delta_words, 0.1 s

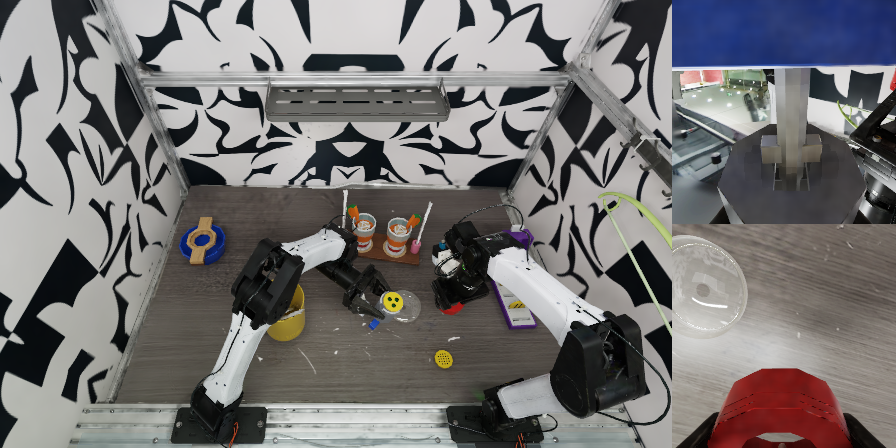R 289 770 400, -3 100 9, 95 0 31, 64. L 124 726 362, 78 6 -63, 63 -1 78, 48. Camera 883, 1 77 64, 100 -1 0

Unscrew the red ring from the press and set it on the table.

R right 18 down 60 near 4 tipnear 2 cw 5 tipright 1 close 12 L right 0 tipaway 0 close 43
